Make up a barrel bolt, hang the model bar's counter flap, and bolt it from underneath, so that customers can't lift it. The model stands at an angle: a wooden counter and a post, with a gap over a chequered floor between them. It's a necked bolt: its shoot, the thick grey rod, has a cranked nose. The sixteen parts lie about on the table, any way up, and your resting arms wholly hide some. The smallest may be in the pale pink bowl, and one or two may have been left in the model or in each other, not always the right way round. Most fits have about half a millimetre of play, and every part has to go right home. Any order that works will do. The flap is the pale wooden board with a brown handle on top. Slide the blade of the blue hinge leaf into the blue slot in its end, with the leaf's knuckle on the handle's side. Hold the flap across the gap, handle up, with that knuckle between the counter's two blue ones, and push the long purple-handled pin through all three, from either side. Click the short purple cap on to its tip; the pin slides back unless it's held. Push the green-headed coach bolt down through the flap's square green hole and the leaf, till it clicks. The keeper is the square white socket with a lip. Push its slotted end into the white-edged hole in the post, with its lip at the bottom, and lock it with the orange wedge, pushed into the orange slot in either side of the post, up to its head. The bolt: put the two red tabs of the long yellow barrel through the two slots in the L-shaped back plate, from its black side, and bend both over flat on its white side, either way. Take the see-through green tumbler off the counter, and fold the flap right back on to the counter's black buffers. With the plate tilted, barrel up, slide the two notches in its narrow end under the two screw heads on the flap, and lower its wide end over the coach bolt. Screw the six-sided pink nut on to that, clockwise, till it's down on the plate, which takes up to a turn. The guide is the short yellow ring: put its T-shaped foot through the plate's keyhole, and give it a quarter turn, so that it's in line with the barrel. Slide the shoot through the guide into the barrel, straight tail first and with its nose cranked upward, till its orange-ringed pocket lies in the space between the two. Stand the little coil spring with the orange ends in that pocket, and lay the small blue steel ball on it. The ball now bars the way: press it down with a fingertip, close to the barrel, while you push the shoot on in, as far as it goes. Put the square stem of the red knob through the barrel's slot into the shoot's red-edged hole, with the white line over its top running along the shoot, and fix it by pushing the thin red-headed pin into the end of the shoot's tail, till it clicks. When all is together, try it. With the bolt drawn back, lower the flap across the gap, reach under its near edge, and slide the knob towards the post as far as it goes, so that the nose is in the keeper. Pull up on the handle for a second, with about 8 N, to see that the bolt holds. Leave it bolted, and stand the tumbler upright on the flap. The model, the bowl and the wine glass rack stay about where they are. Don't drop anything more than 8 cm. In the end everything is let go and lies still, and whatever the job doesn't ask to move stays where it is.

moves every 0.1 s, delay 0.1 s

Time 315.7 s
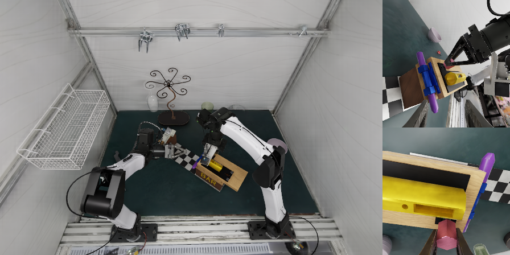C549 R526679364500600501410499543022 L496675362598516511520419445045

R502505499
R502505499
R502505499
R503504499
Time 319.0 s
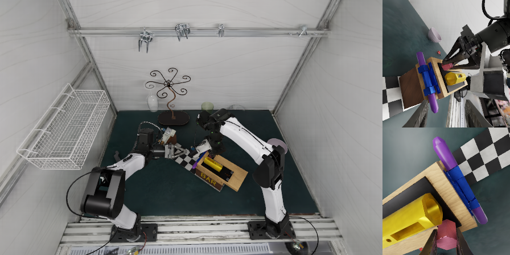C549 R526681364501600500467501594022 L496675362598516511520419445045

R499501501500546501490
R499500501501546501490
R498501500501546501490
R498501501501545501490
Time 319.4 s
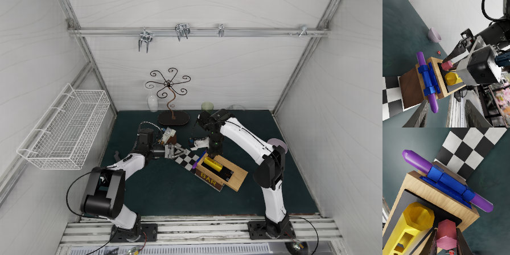C549 R526681364501600499508501600022 L496675362598516511520419445045

R499500502501545501490
R499500502501545500490
R498500501501545500490
R498500501502546500490
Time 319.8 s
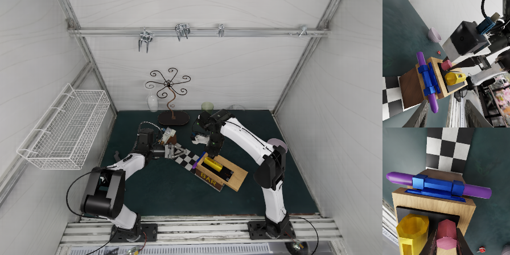C549 R527681364500600498548501588022 L496675362598516511520419445045

R498500501502545500490
R498500502502545500490
R498500502502545500490
R498500502502545499490
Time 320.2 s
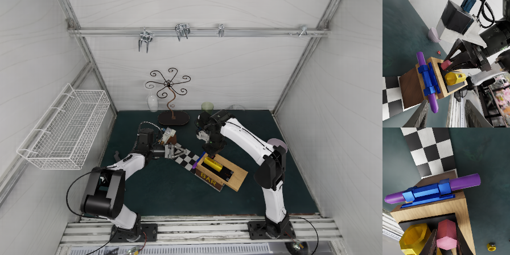C549 R527681364500600498580501560022 L496675362598516511520419445045

R498500502502545499490
R498500502502545499490
R498500502503545499490
R498500502503545499490
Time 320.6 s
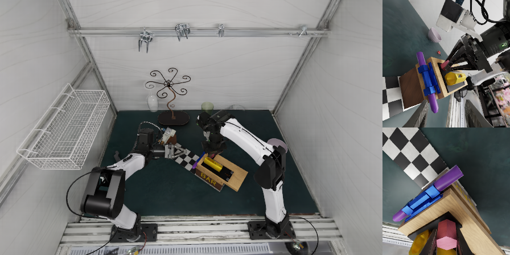C549 R527681364500600498597501523022 L496675362598516511520419445045

R498500502503545499490
R498500502502545499490
R498500502502545499490
R498500502502545499490
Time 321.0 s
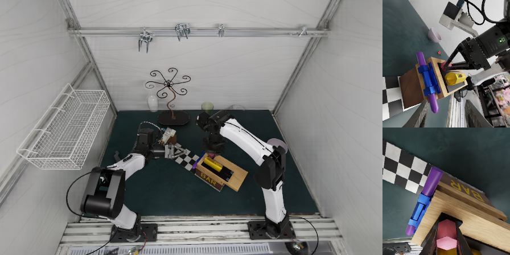C549 R527681363500600498598500481022 L496675362598516511520419445045

R498500502503545499490
R498500502503544499490
R498500502502544499490
R498500502502544499490
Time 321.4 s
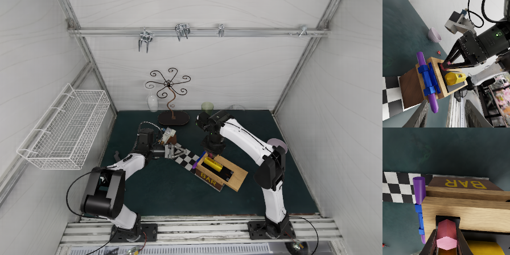C549 R527682363499600498582499443022 L496675362598516511520419445045

R498500501502545498490
R498500501501545498490
R498500502501545498490
R499500501502533498490
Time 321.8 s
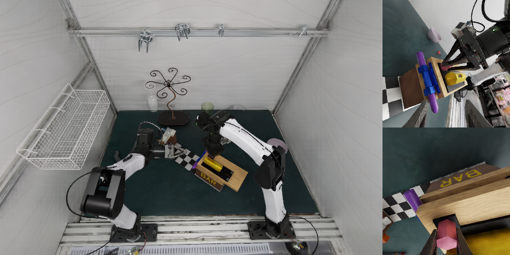C549 R527682363499600498552499415022 L496675362598516511520419445045

R499500501502521498490
R499500501502512498490
R499500501502507498490
R499500501502505498490
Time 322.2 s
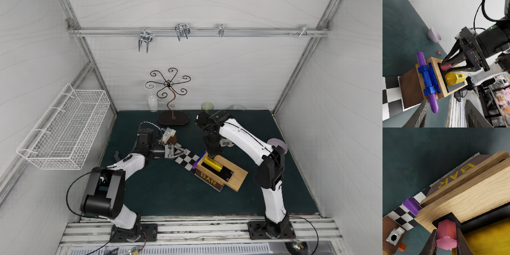C549 R526682363499600498534499406022 L496675362598516511520419445045

R499500501502503498490
R499500501501502498490
hold
hold
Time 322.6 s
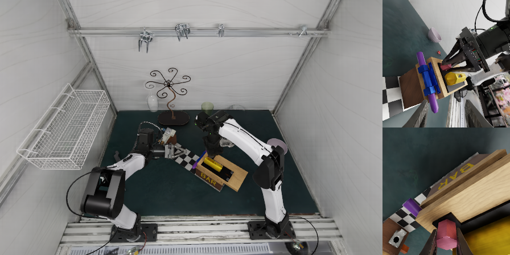C549 R526682363500600499531499405022 L496675362598516511520419445045

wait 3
R500500500
R500500500500499501490
R500500500500499501514
R500500500500499501512
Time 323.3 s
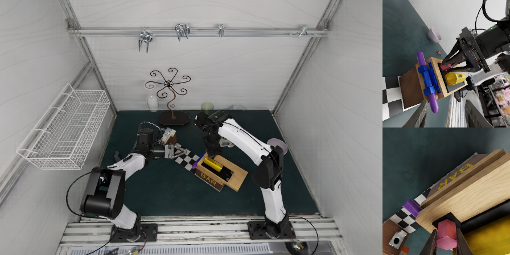C549 R526682363501600499530499405022 L496675362598516511520419445045

R500500500500499501510
R500500497
R499499497
R498498497498499502500
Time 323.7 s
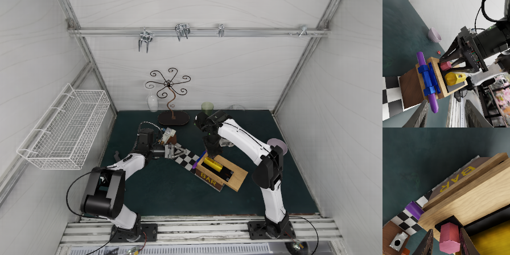C549 R527682364503600501530500405033 L496675362598516511520419445045

R500489497500498503500
R501480497501497504500
R502478497501483503500
R502476498502470503500
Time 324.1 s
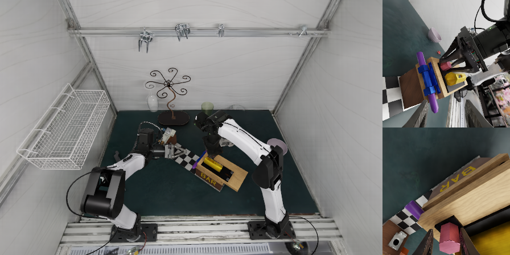C549 R527681363502600500535499406033 L496675362598516511520419445045

R503479500503455501500
R504482502504445500500
R505483503506438499500
R505484504507435499500
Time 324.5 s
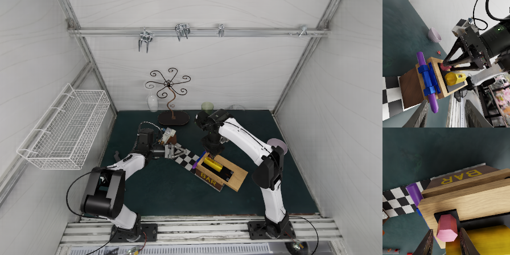C549 R526680363500600498568498427033 L496675362598516511520419445045

R505485505507433499500
R505485505507432499500
R505485505507431499500
R505485505508431500500
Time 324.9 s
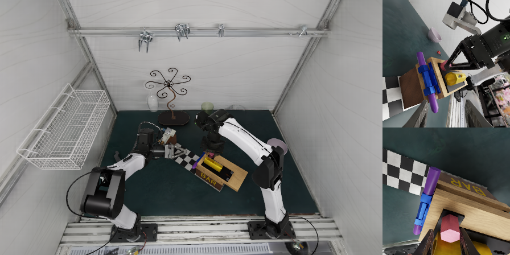C549 R526680363500600498598500483033 L496675362598516511520419445045

R505485505508431500500
R504485506508431501500
R506487504506440499500
R507490501504450498500
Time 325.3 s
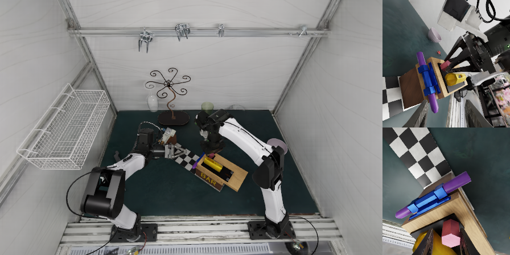C549 R524680365499600501589500546033 L496675362598516511520419444045

R510490499502467498500
R512490498501480497500
R513490497501490497500
R514490496500495497500
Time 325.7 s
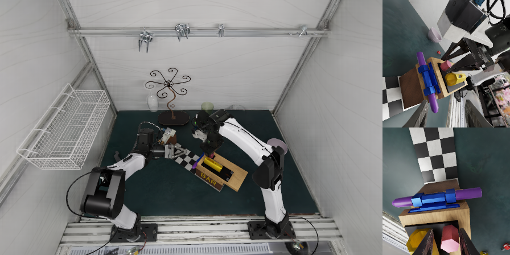C549 R523680365498600503569500573033 L496675362598516511520419444045

R511490499
R508489502
R507489502
R505489501
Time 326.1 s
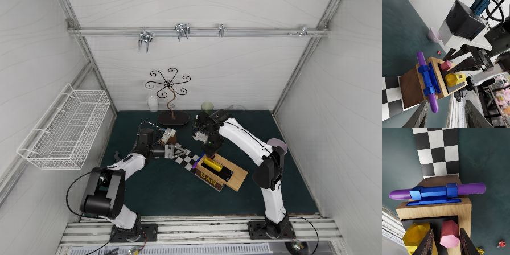C549 R525680364500600501565499576033 L496675362598516511520419444045

R504490502503501500500
R503491503503501501500
R502494503
R501497503
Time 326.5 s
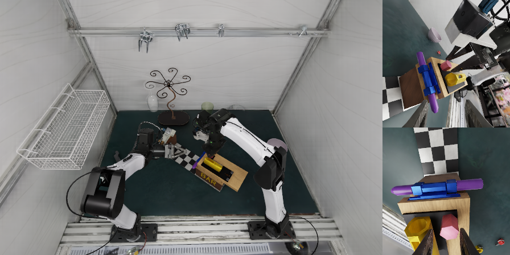C549 R526678364500600501565499576033 L496675362598516511520419444045

R500499503
R499500502
R498500502
R498500501
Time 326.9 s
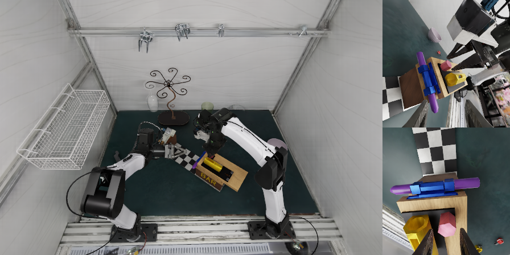C549 R526677364500600502566499575033 L496675362598516511520419444045

R498500501
R498501501
R498501501
R498501501
R498501501
R498501501
R499505500499511499500
R499509500498522498500
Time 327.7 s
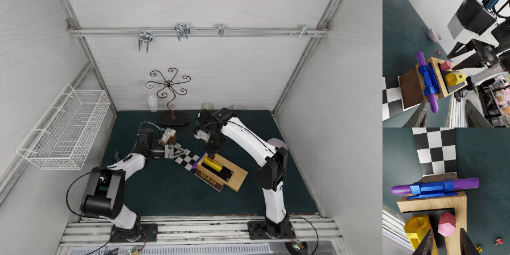C549 R526677364499600503566498575033 L496675362598516511520419444045

R500512500498522498500
R500516500498518498500
R500515500498511498500
R499514501499506498500
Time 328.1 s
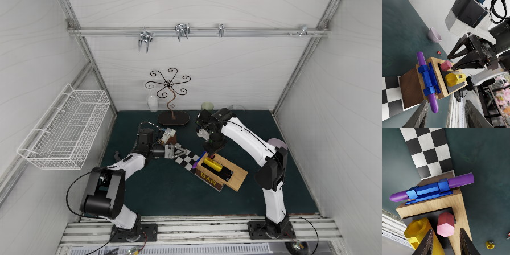C549 R527678364501600501579498561033 L496675362598516511520419444045

R498510502500504499500
R498510502
R498510501
R498509501
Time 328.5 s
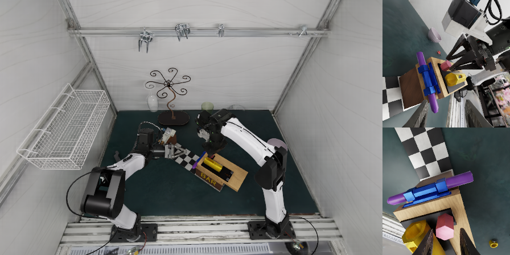C549 R527679364501600502580498559033 L496675362598516511520419444045

R498507501500500500495
R498505501500500500495
R498504500499500500492
R498501500500500500492
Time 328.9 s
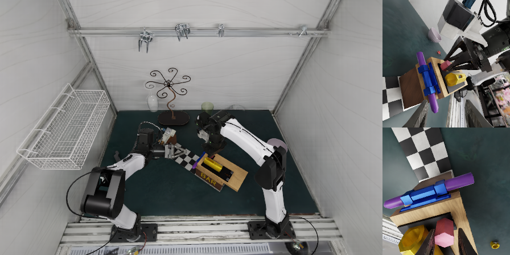C549 R527681364502600502581498559027 L496675362598516511520419444045

R499501500500500500492
R500501501500500500492
R500501501500500500495
R500501501500500500495
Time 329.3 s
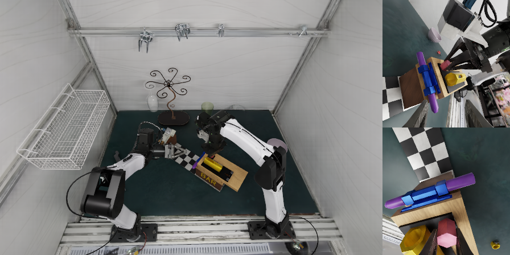C549 R527681364501600502581498559022 L496675362598516511520419444045

R500501501500500500506
hold
R500502500499513500500
R500502500499527500500
R500502500499538500500
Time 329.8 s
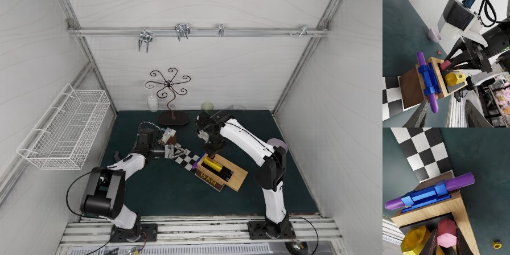C549 R527681364501600502584498554022 L496675362598516511520419444045

R500502500499544500500
R499502500499548500500
R499502500499550500500
R500502500499551500500
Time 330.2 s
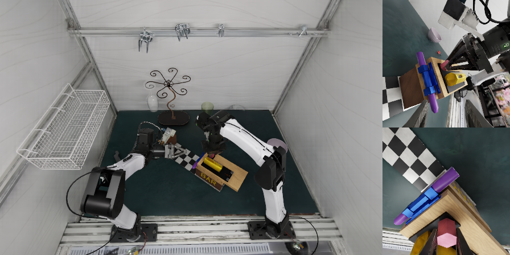C549 R527681364502600501599498517022 L496675362598516511520419444045

R500502500499551500500
R500502500499551501500
R500502500499552500500
R500502500499552500500
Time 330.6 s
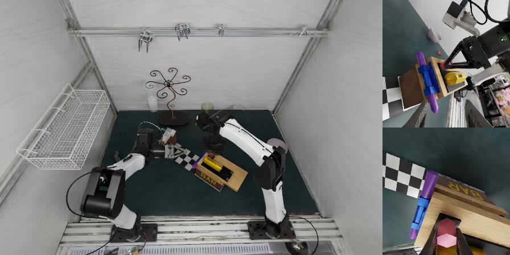C549 R527681364502600501596499471022 L496675362598516511520419444045

R500502500499554500500
R501502500499542500500
R500502500499531500500
R500502501499521500500
